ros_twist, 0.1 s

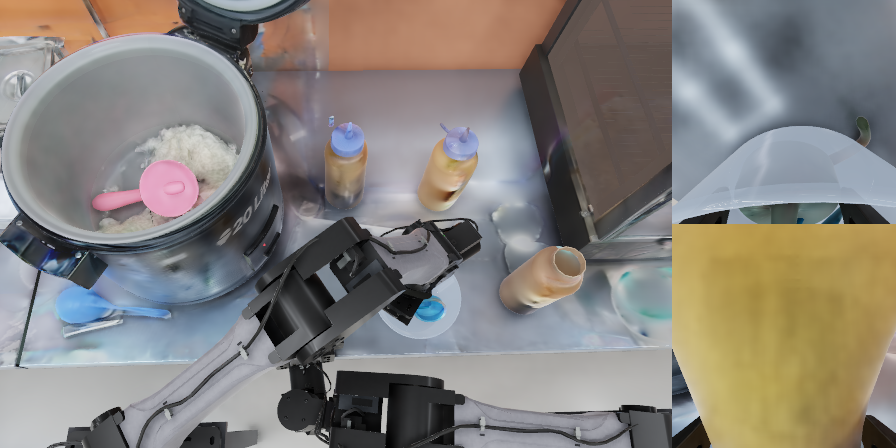R 218 113 63, 99 12 -6, 12 -99 -2, 92. L 250 -79 34, -2 1 -100, 81 -58 -2, 70. Camera 36 70 885, 40 -3 -92, -3 -100 2

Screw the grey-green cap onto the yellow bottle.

right_twist: {linear: {x: 0.010, y: 0.011, z: 0.002}, angular: {x: -0.01, y: 0.00, z: -0.02}}
right_gripper: {position: 0.092}
left_twist: {linear: {x: -0.002, y: 0.003, z: -0.005}, angular: {x: 0.02, y: 0.00, z: 0.00}}
left_gripper: {position: 0.069}
